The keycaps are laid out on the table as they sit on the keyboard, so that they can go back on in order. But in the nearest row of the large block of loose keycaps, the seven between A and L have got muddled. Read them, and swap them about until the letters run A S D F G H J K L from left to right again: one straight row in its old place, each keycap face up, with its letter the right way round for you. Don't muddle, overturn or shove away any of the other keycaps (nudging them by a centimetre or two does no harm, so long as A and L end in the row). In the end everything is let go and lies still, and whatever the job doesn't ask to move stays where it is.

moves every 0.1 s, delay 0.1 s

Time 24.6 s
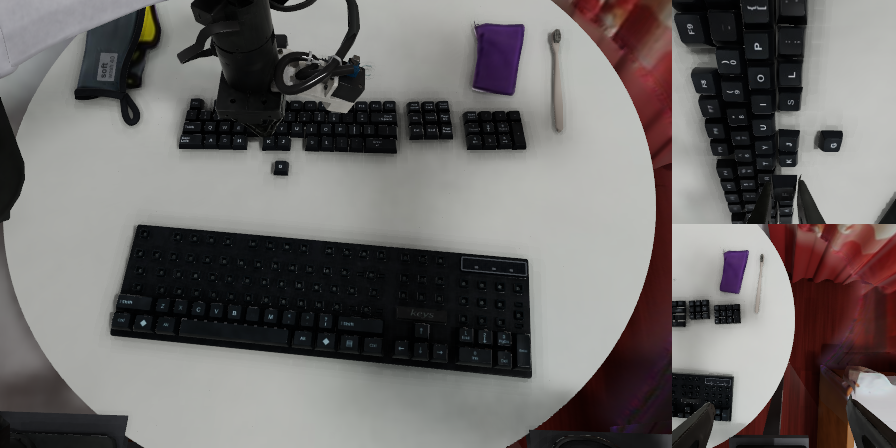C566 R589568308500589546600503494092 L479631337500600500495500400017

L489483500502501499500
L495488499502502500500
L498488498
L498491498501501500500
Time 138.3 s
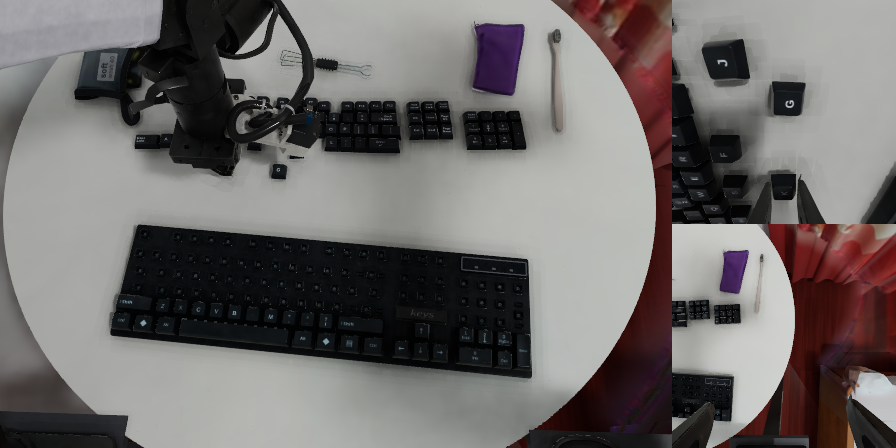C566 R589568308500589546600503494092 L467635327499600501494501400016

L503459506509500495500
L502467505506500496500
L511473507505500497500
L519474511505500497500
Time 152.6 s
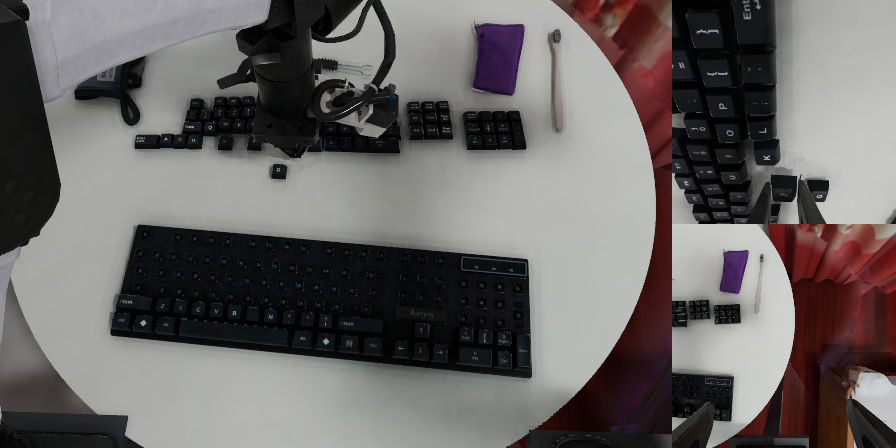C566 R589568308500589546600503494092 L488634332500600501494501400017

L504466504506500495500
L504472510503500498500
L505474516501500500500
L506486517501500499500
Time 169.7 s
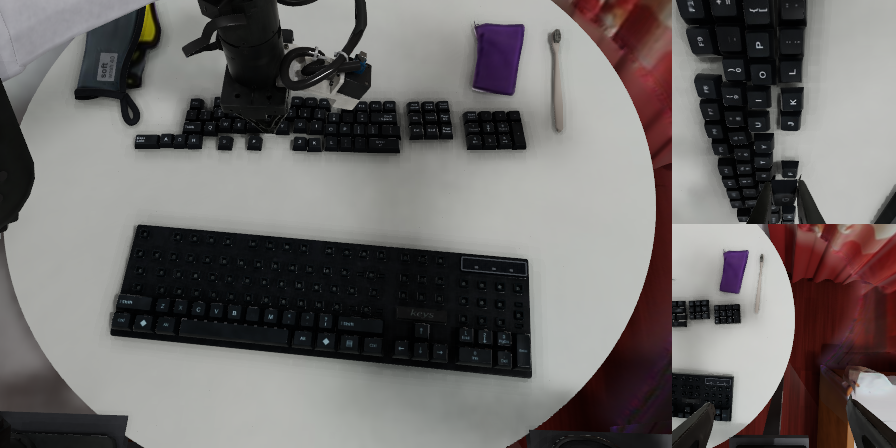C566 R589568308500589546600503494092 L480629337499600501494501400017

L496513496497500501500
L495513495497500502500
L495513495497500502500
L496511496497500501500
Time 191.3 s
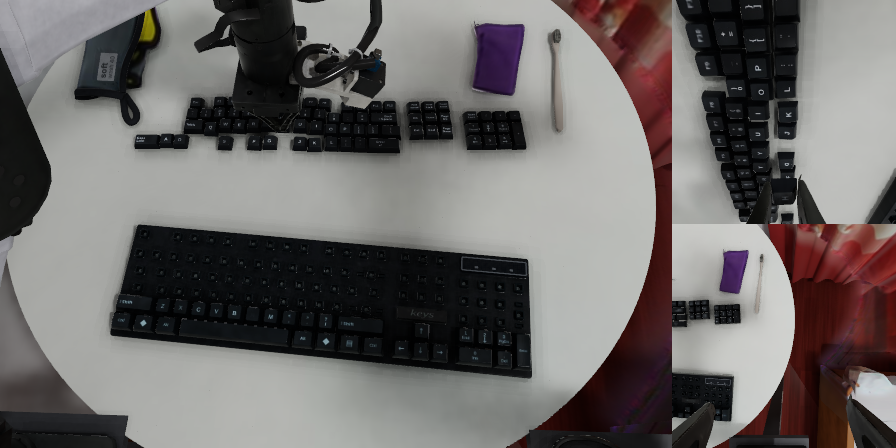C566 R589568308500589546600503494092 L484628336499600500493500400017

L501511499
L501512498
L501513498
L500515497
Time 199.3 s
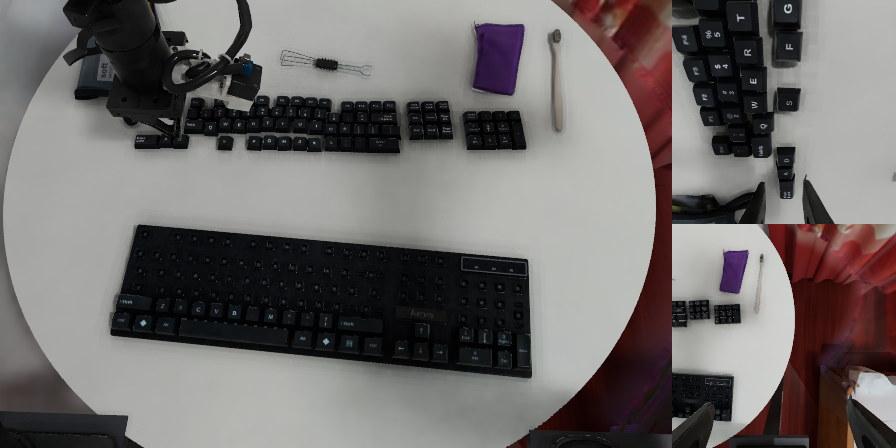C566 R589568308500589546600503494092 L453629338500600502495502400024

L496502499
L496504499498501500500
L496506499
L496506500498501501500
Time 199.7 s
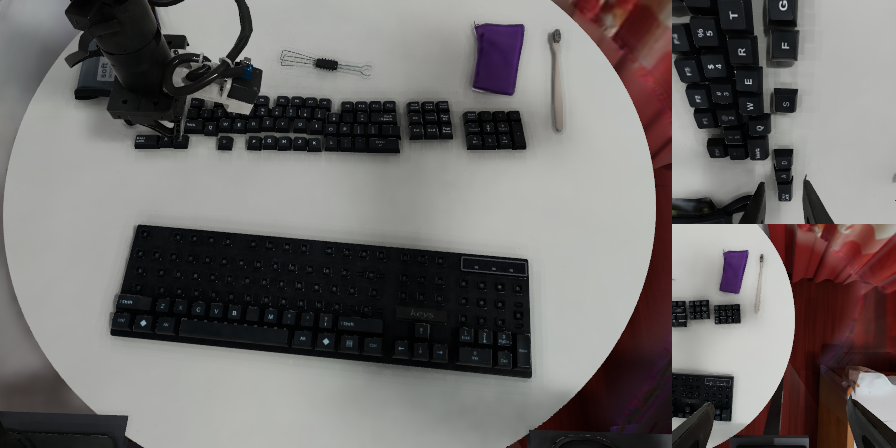C566 R589568308500589546600503494092 L452631337499600501494501400024

L497505500
L497505500498501500500
L497503501
L497502501
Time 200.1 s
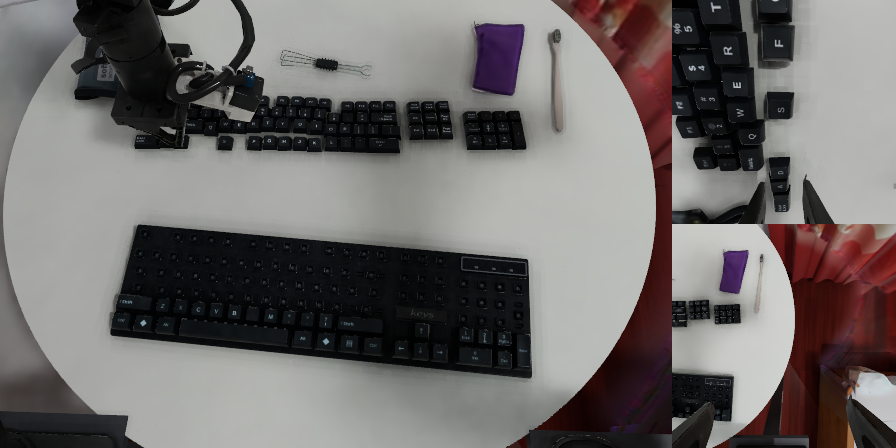C566 R589568308500589546600503494092 L452633336498600499494499400024

L497501501
L497501501
L497500501
L497500501
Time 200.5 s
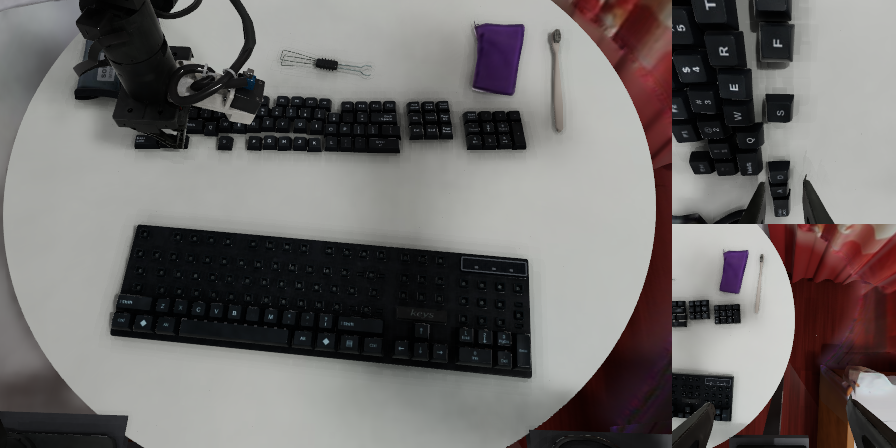C566 R589568308500589546600503494092 L452634336498600499494498400024

L497499501
L497499501
L497499501
hold
hold
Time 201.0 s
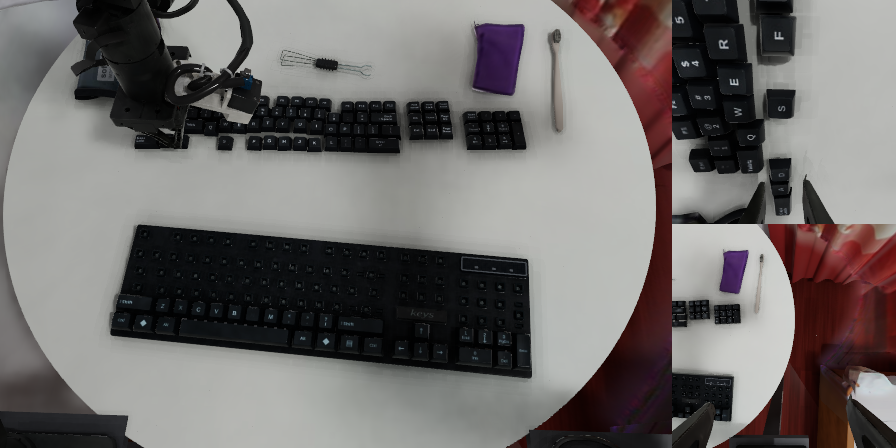C566 R589568308500589546600503494092 L451634337498600498494498400024

hold
hold
L501502499
L501505499
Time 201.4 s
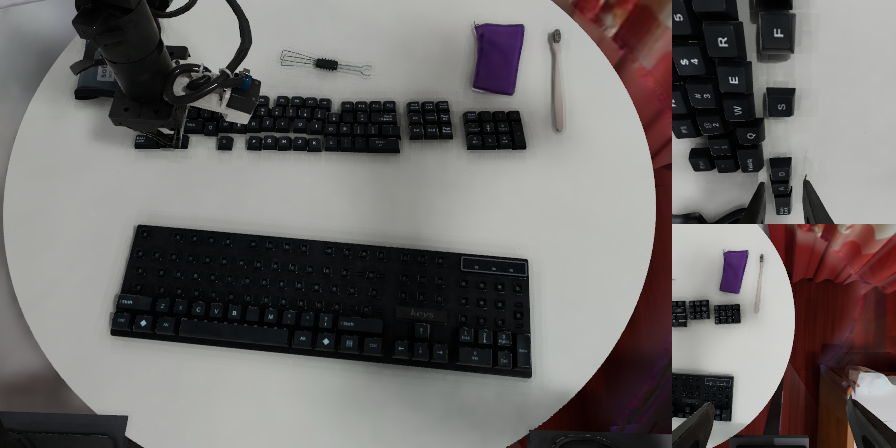C566 R589568308500589546600503494092 L451634337499600498493498400024

L501504499
L501503500
hold
hold
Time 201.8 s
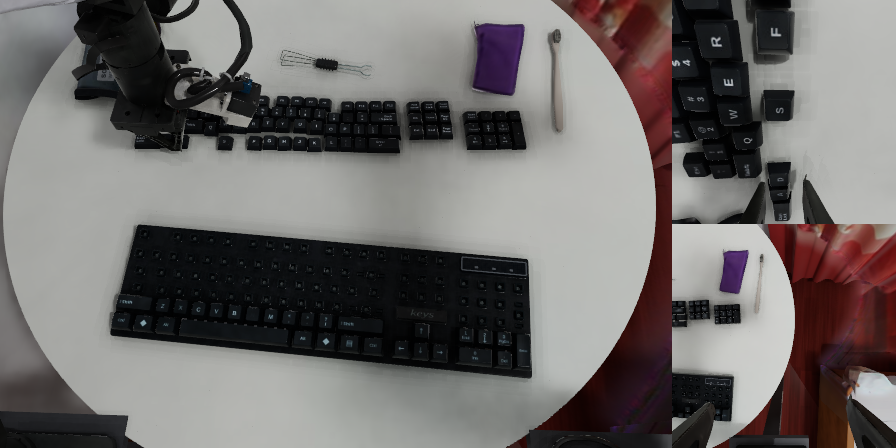C566 R589568308500589546600503494092 L451635336499600499493498400024

L501502500
L501502500
L500502499
L500502499
L500503499
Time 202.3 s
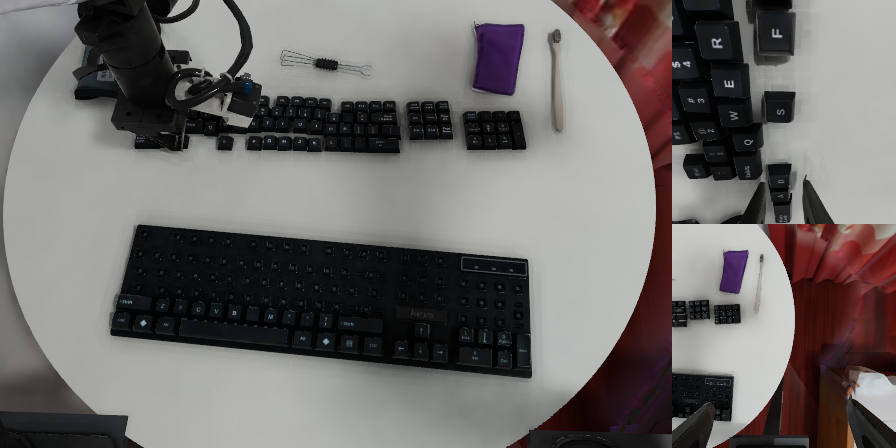C566 R589568308500589546600503494092 L451636337499600499493499400024

L500504500
L500505500
L500505500
L500503500
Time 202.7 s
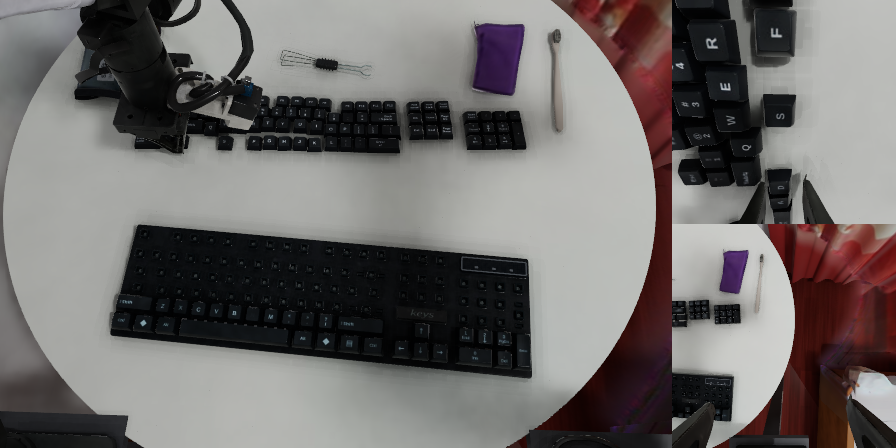C566 R589568308500589546600503494092 L451637337499600499493499400024

hold
hold
hold
L500500500500499501495
L500500500500500501495
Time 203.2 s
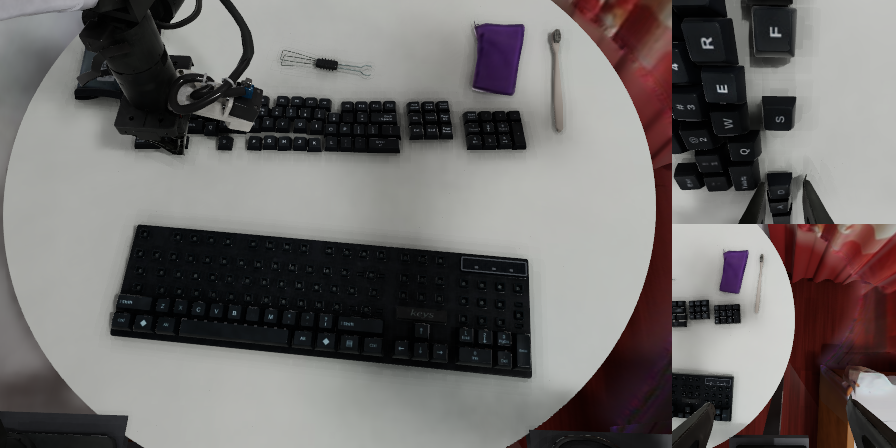C566 R589568308500589546600503494092 L451638337499600498493498400023

L500500500500500501494
L500499500500500500494
L500499500500500500494
L500499500500500500494
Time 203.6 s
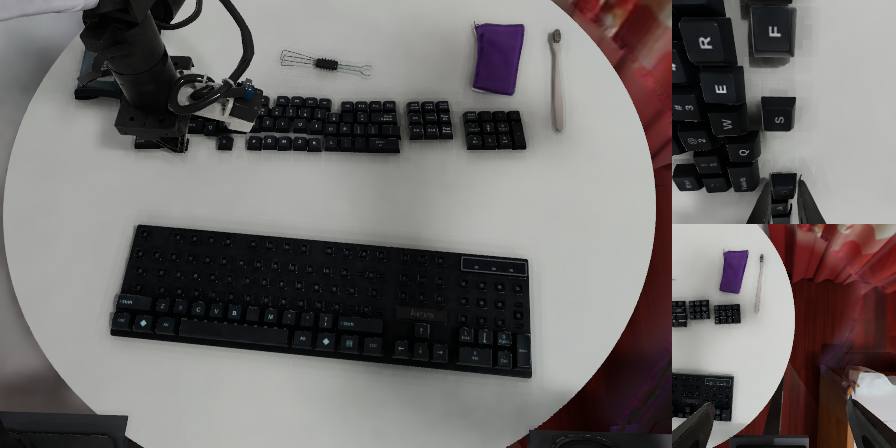C566 R589568308500589546600503494092 L451638336499600498493498400017

L500499500500500500495
L500499500500500500495
L500496501501500500507
L501493502
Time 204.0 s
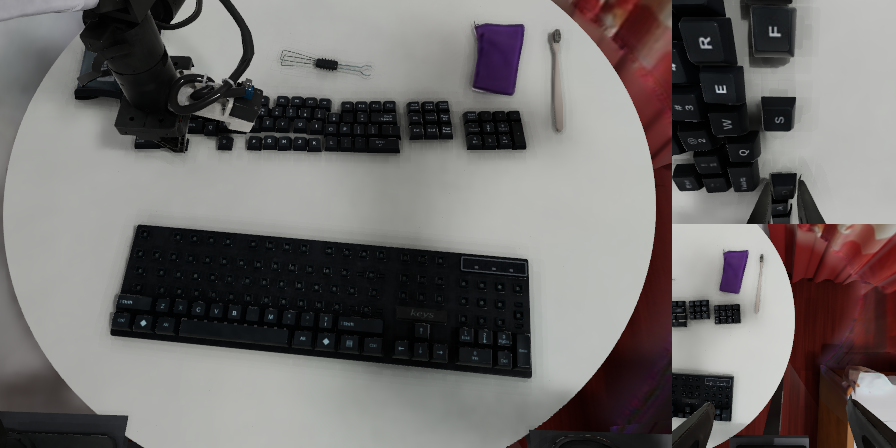C566 R589568308500589546600503494092 L451638336499600498493498400017

L501488503503500499500
L502482505506500499500
L502474507508500498500
L502465507509500497500
L502457507511500497500
L502452507512500497500
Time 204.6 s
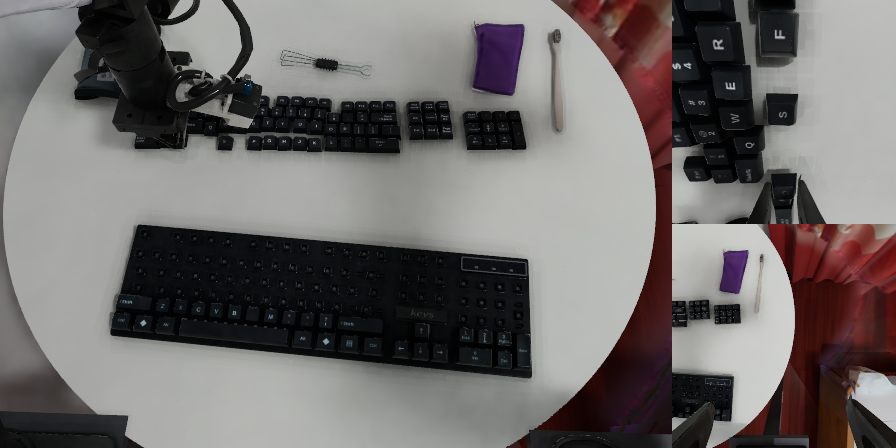C566 R589568308500589546600503494092 L452635337500600501493501400017

L502460506509500497500
L501469505507500498500
L509474506505500498500
L518474506505500498500
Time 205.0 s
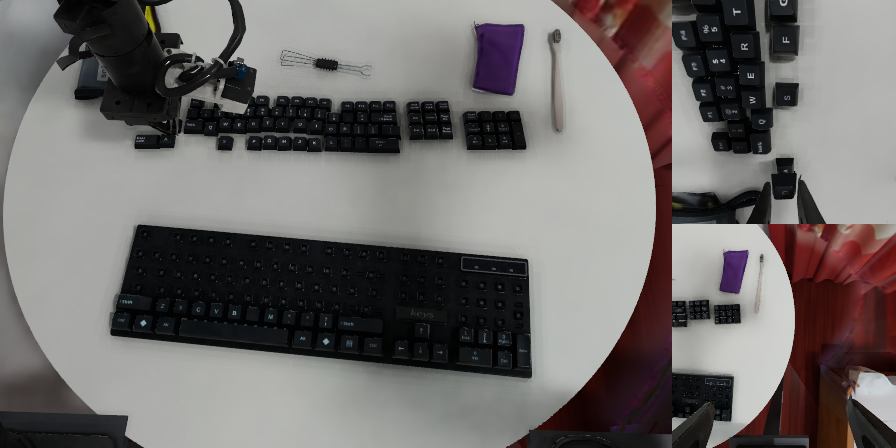C566 R589568308500589546600503494092 L452629337501600504493504400017

L527475507505499498500
L536480505504499498500
L538486503502499499500
L537493503499498500500
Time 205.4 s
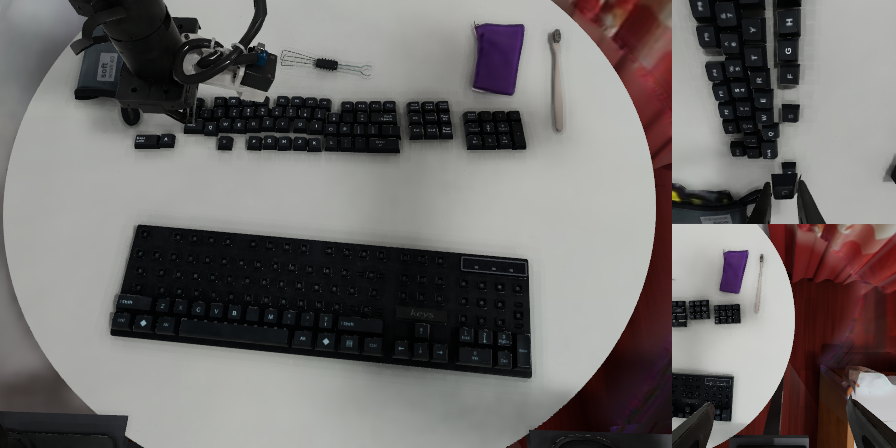C566 R589568308500589546600503494092 L459624337502600507492507401017

L531497502498497500500
L528497503499497500500
L517501503499497500500
L510505503499498501500
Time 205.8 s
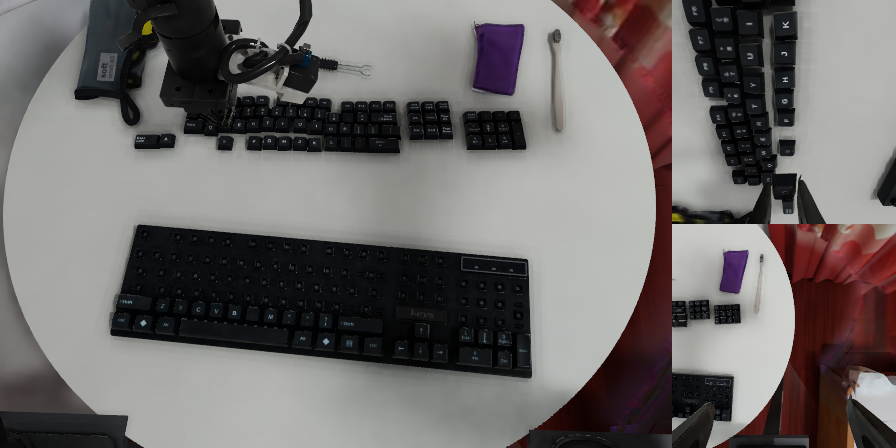C566 R589568308500589546600503494092 L469625337501600503492503400017

L505504503
L504504503
L504502503501499500500
L504501502
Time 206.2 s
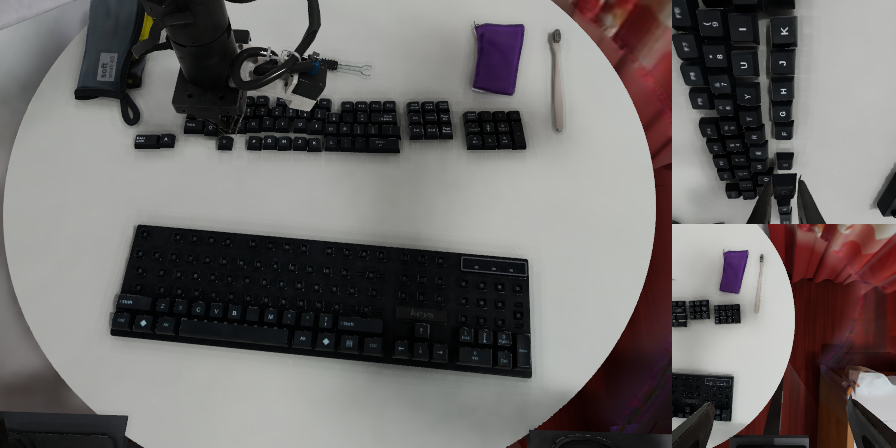C566 R589568308500589546600503494092 L469628336499600500493500400017

L503504501500499501500
L503505501
L503504502
L503504502500500500500
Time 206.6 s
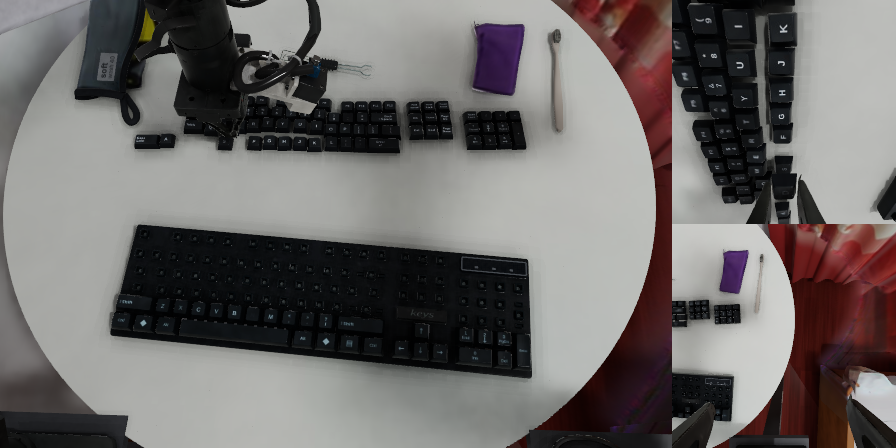C566 R589568308500589546600503494092 L469630336499600499494499400017

L503506501
L503506501
L503504501
L503504500
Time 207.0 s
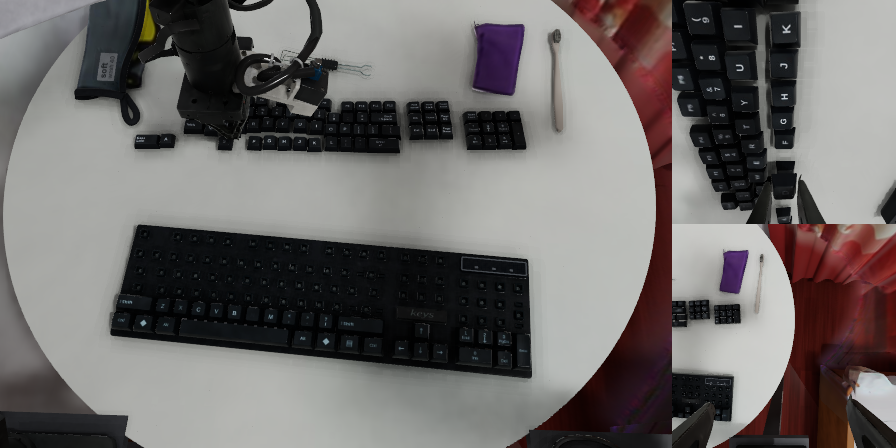C566 R589568308500589546600503494092 L469631337499600498494498400017

L502504499
L502504498
L501504498
L502503498
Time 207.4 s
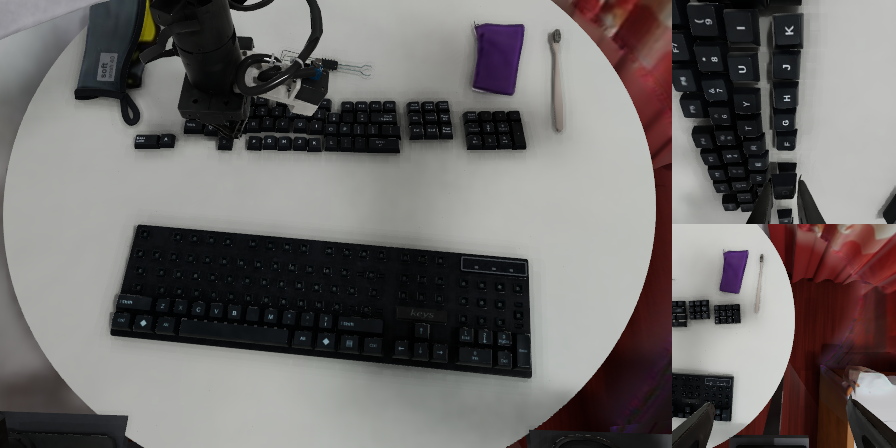C566 R589568308500589546600503494092 L469632337499600499494499400017

L502503499
L502502499
L502502499
hold
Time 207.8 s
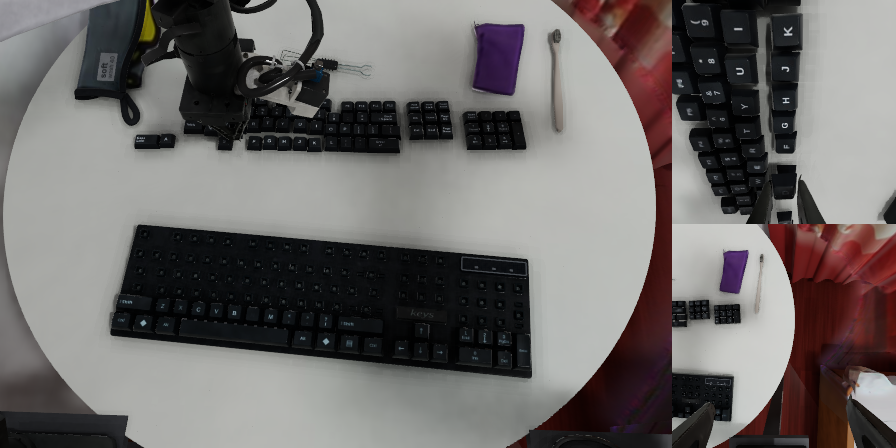C566 R589568308500589546600503494092 L470632337499600499494499400017

hold
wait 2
L499503500
L499506500
L499506499
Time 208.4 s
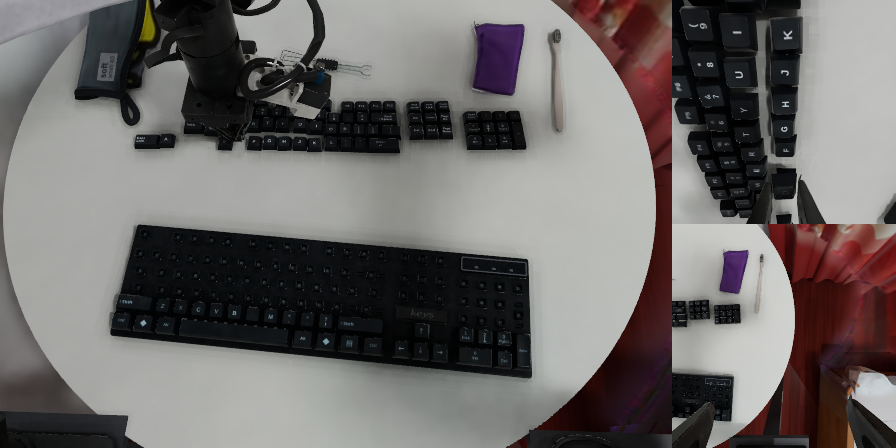C566 R589568308500589546600503494092 L470633337499600499494499400017

L499504499
hold
hold
hold
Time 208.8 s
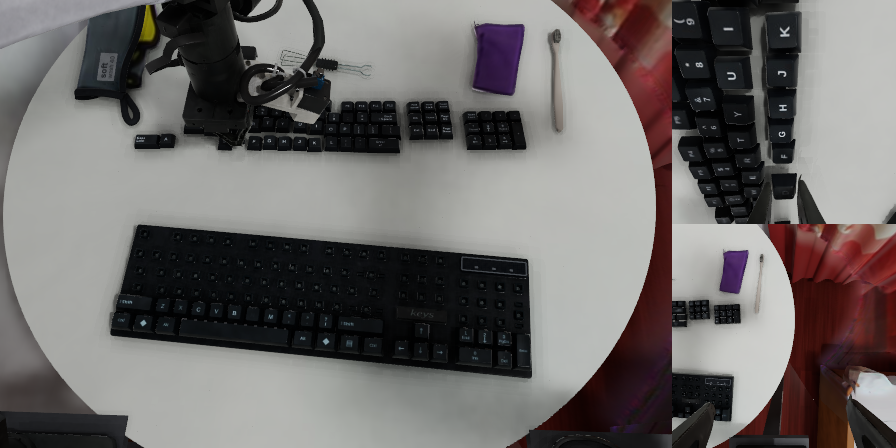C566 R589568308500589546600503494092 L470634336499600499494498400017

L500500500
L500501500
hold
L500502500
L500504500
L500506500
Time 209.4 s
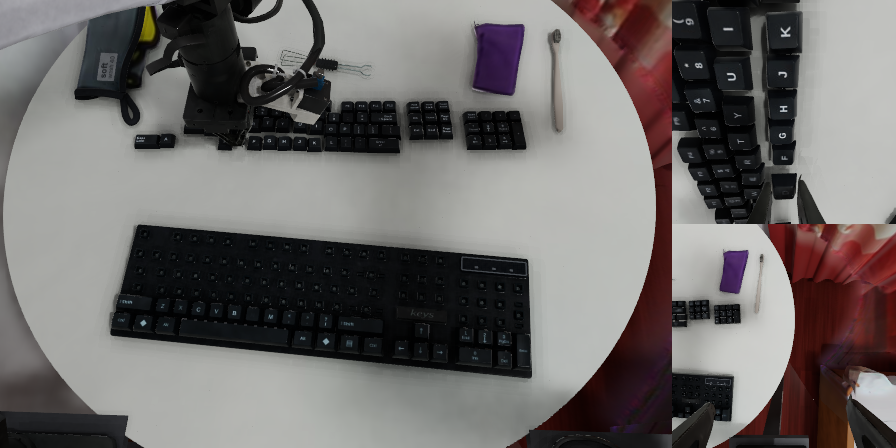C566 R589568308500589546600503494092 L470635336499600499494499400017

L500507500
L500507500
L499507500
L500505500
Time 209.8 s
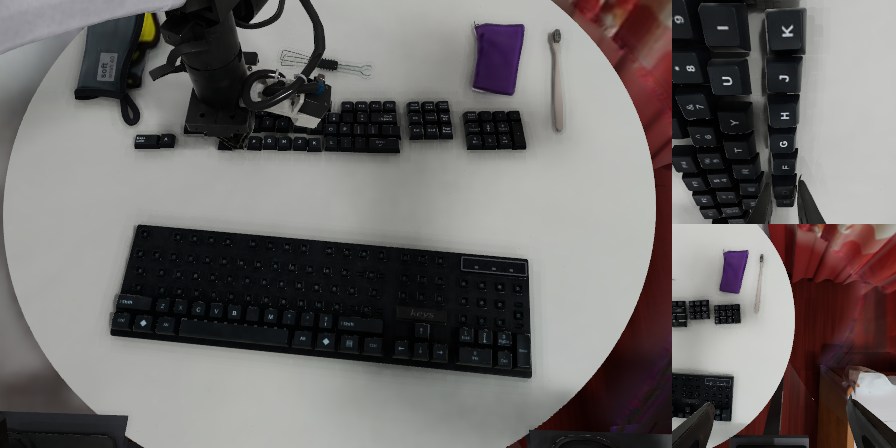C566 R589568308500589546600503494092 L470637336499600499494499400017

L499503500
hold
hold
hold
L500500500500500501514
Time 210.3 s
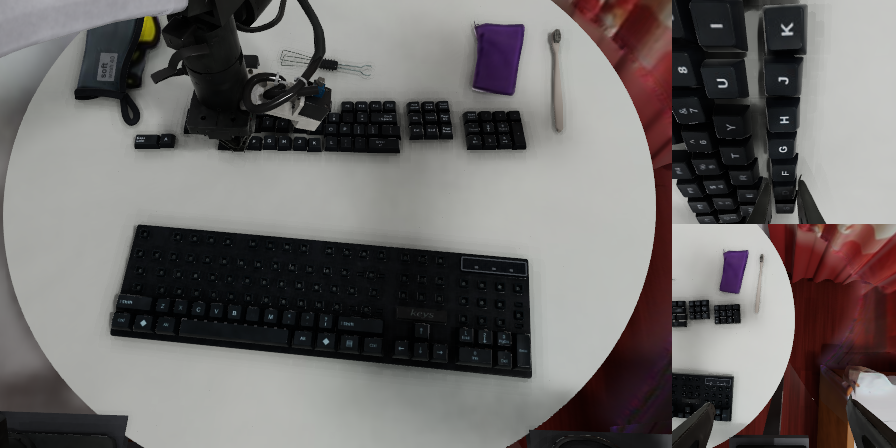C566 R589568308500589546600503494092 L470638336499600499494499400017

L500500500500500501507
hold
hold
hold
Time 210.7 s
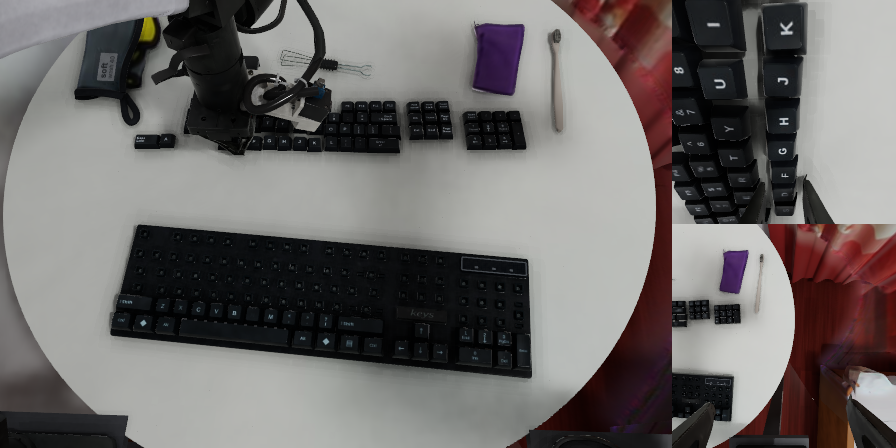C566 R589568308500589546600503494092 L470638336499600498494498400024

hold
hold
L500495502501500500500
L501491504502500499500
L502486506504500498500
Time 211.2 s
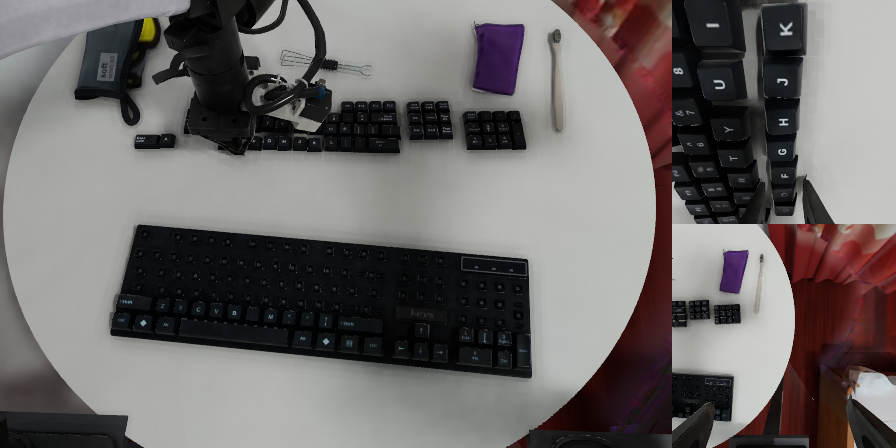C566 R589568308500589546600503494092 L470638336498600499494498400024

L503481507505500497500
L504472508507500496500
L504464509509500495500
L505453510512500493500
L506444511514500492500
L505441509514500492500
L504444508514500493500
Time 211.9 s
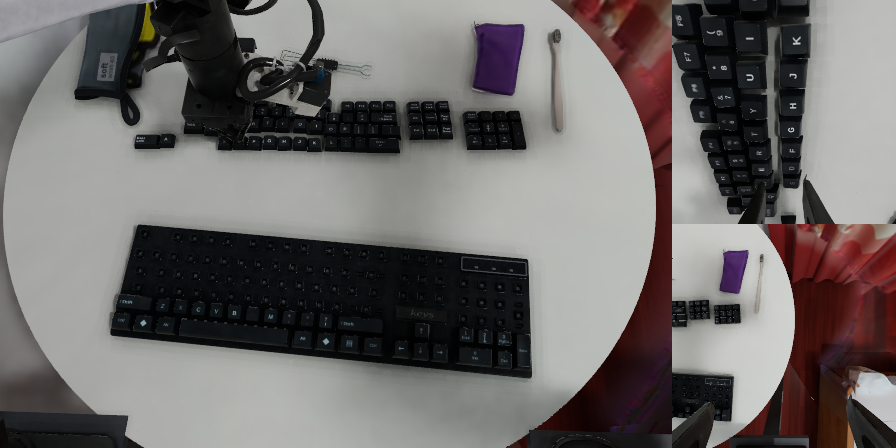C566 R589568308500589546600503494092 L471630338502600505494505400024

L497456506510500494500
L490466504508500496500
L483476503505500498500
L476484501503500499500
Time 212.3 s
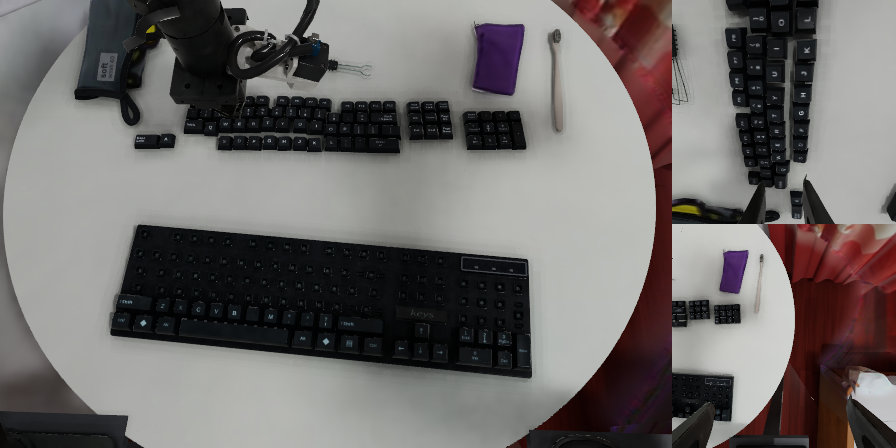C566 R589568308500589546600503494092 L471623339505599512494512401024

L468492500501501501500
L465496499500501501500
L465496500500502501500
L466496500501502501500
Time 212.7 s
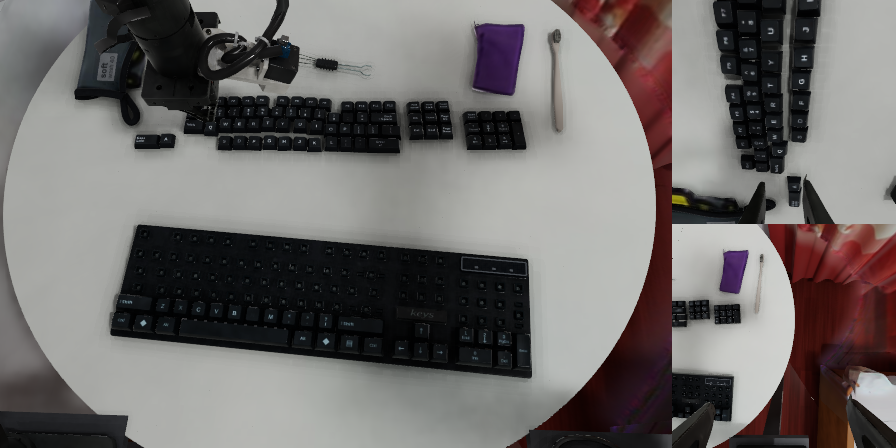C566 R589568308500589546600503494092 L462625339503600509496509400024

L469494501501503501500
L471493501501503500500
L474490502502503500500
L477491500502503500500
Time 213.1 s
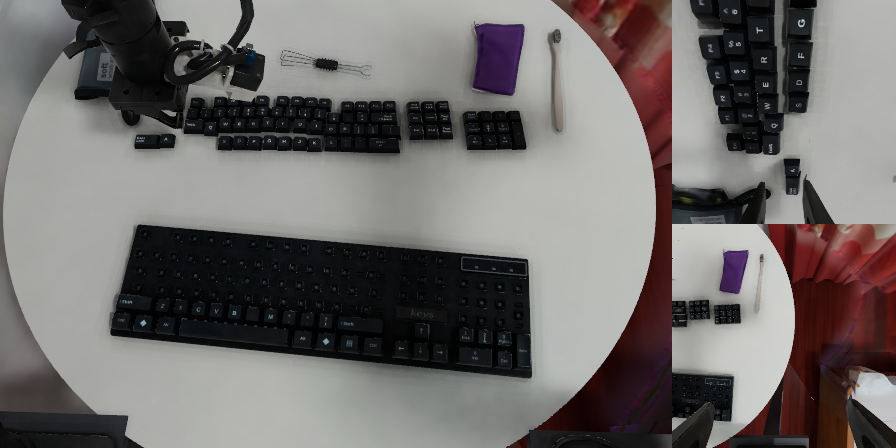C566 R589568308500589546600503494092 L453627339501600505496505400024

L485495498501503500500
L490499498499503500500
L494502498499502500500
L494505498498502500500
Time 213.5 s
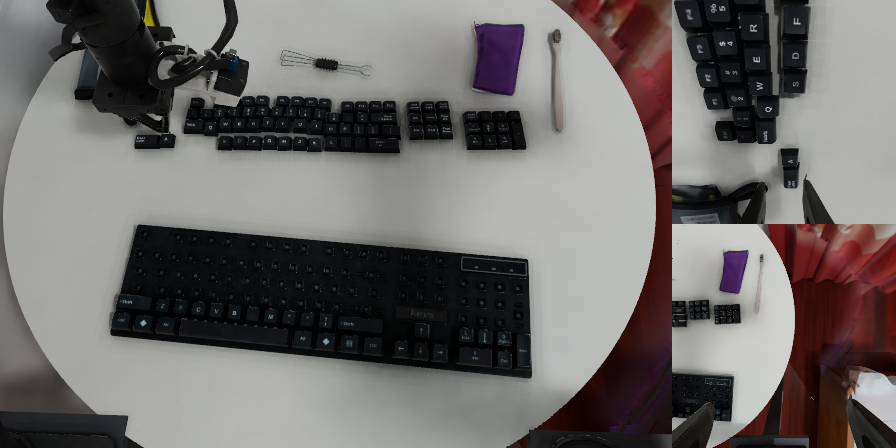C566 R589568308500589546600503494092 L449629339500600503495503400024

L494505498
L494508498497501501500
L494509497497501501500
L494509497
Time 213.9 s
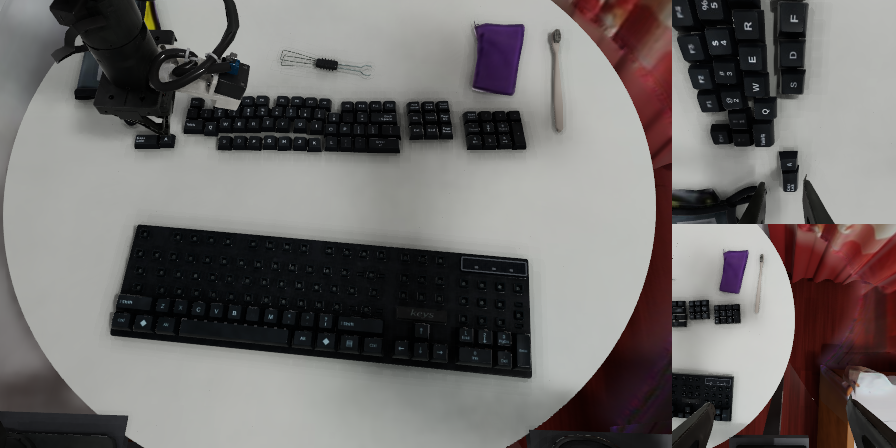C566 R589568308500589546600503494092 L449630338499600502494502400024

L494508498498500500500
L494508498498501500500
L494508498
L495507499498501500500
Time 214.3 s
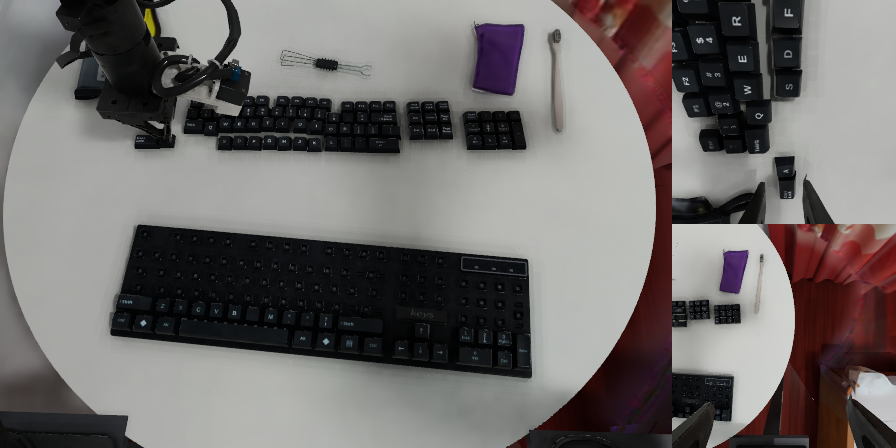C566 R589568308500589546600503494092 L449632338499600500494500400024

L495506499
L495505500
L495503500
L495502500
